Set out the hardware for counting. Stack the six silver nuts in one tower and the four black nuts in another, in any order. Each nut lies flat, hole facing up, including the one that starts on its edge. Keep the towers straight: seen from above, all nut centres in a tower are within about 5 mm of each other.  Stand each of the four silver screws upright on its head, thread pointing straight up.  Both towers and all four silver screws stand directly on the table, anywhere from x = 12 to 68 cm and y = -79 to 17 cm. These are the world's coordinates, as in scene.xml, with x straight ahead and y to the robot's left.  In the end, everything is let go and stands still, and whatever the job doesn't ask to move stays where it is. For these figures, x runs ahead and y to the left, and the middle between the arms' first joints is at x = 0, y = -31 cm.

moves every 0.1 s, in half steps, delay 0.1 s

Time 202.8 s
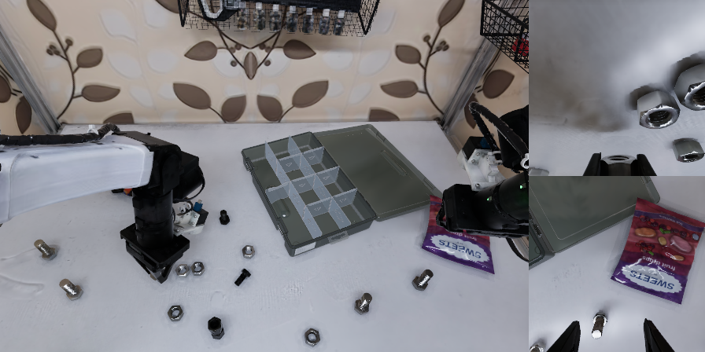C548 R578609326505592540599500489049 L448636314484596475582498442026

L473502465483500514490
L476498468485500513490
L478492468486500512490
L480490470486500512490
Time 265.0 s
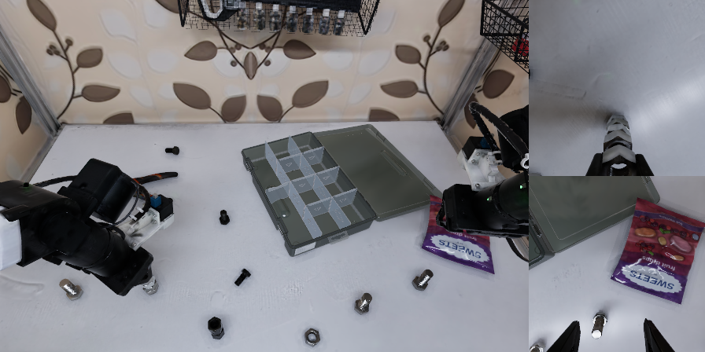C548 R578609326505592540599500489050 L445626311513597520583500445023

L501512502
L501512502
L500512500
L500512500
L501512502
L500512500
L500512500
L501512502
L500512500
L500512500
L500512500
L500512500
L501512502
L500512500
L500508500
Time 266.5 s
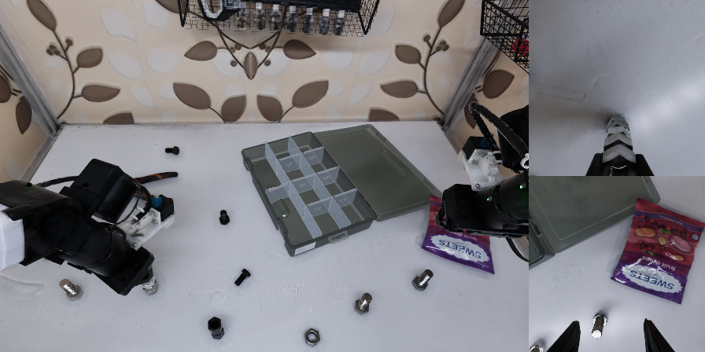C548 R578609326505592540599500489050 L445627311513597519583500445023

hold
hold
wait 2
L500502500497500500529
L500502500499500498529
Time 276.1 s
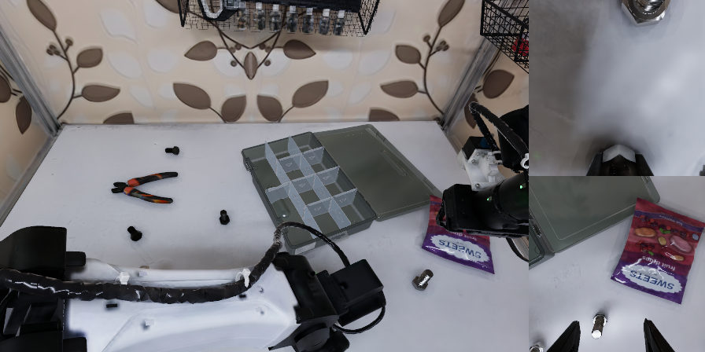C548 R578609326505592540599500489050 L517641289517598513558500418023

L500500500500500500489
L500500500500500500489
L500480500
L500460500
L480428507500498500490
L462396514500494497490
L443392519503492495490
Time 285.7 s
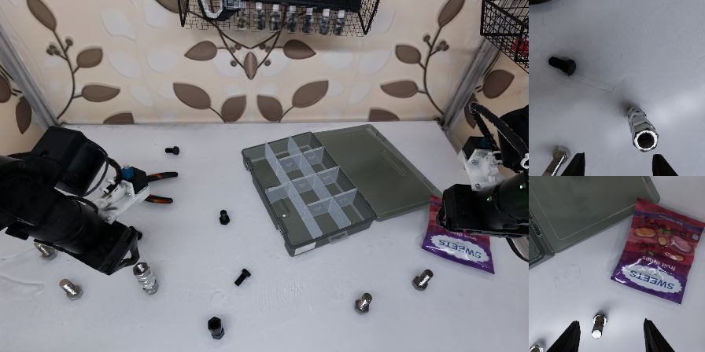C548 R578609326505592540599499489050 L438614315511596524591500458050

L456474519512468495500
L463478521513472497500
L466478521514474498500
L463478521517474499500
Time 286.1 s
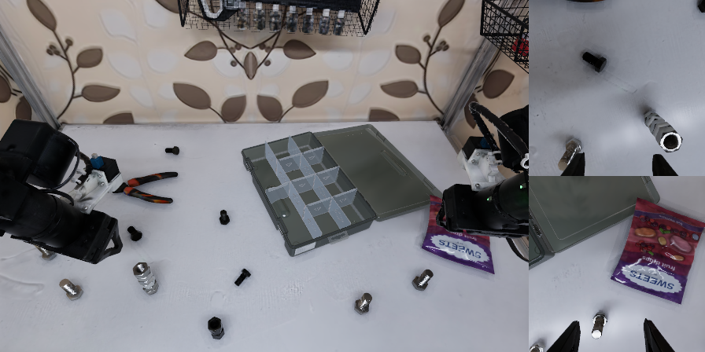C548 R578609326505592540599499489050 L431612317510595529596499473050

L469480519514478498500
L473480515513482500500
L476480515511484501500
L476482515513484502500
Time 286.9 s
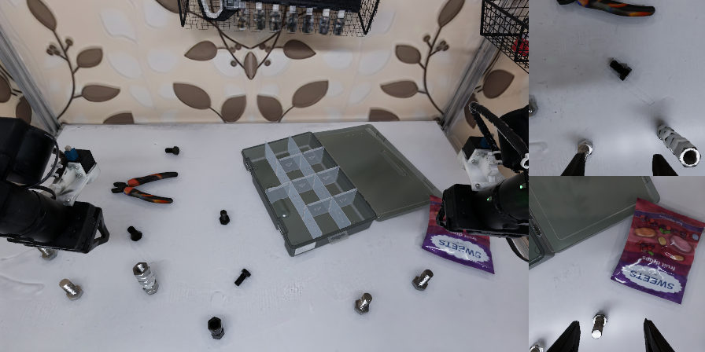C548 R578609326505592540599499489050 L425611320506593535599498487050

L482482513511488501500
L487482509510492502500
L491484508510494502500
L490484506508494504500
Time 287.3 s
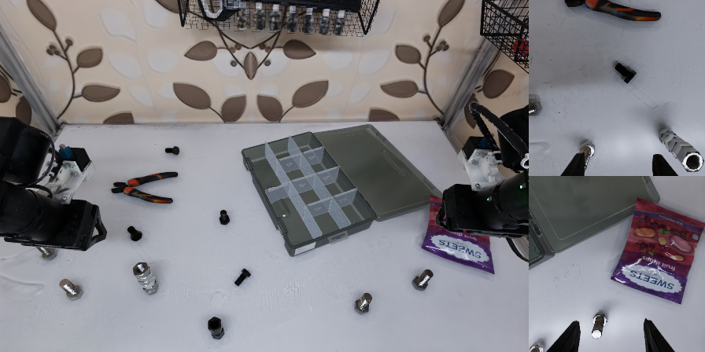C548 R578609326505592540599499489050 L424611321505593537599498490050

L490484506508494504500
L491482505508496504500
L492484506507496502500
L492484506507496502500
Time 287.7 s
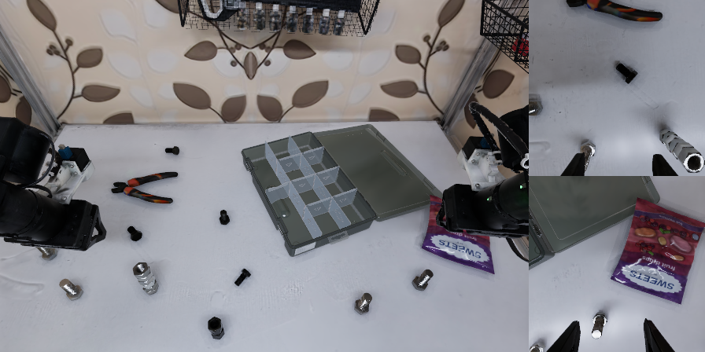C548 R578609326505592540599499489050 L424611321505593537600499491050

L492484506507496502500
L492484506508496501500
L492484506507496502500
L492484506507496502500
L492484506507496502500
L492484506507496502500
L492482506508496501500
L492484506508496501500
L494486505507496502500
L497490505504498502500
L497492505
L498492504
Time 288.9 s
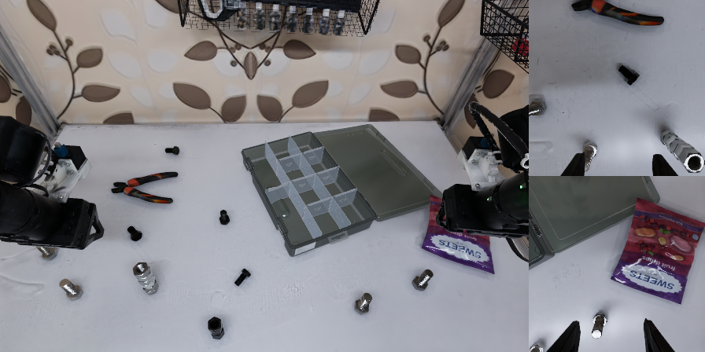C548 R578609326505592540599499489050 L423610321504592538600499492050

L498492504
L498492504
L498492504
L498492504
L498492504
L498492504
L498492504
L501492504
L501492504
L501492504
L501492504
L501492504
L500494503
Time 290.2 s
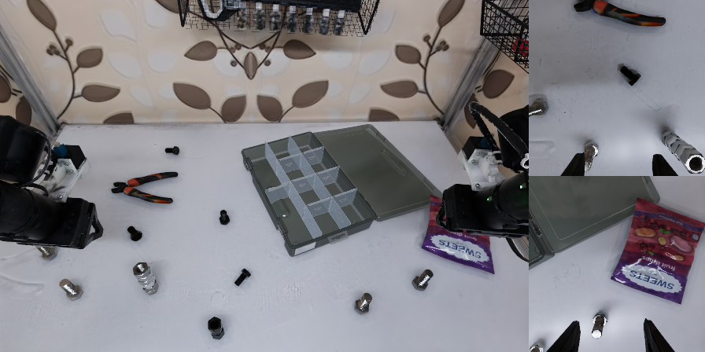C548 R578609326505592540599499489050 L423610321503592539600500492050

L501496502
hold
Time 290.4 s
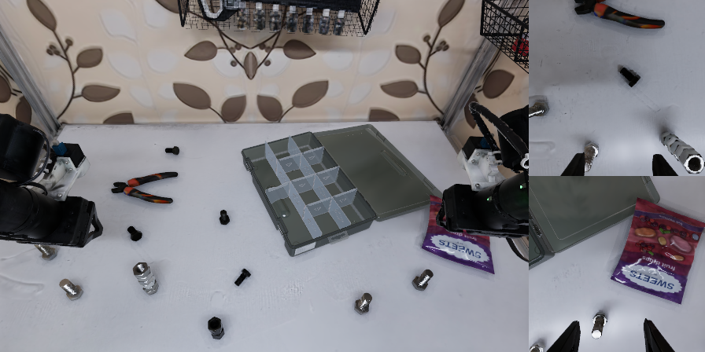C548 R578609326505592540599499489050 L423609322503592539600500492050

done
